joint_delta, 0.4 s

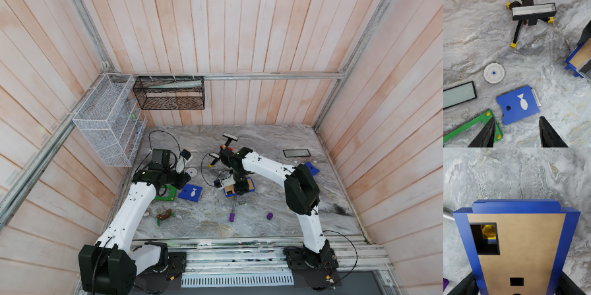R joints 44 122 100 -69 2 -58, 299 -29 59, 1 -3 -100, 98 19 0, 74. L joints -8 68 58 -45 16 22, 299 213 177, 49 -35 -79, -58 -81 0, 47. Camera -117 59 880, 63 -1 -78, -2 -100 0

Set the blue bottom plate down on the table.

R499491502494492497486
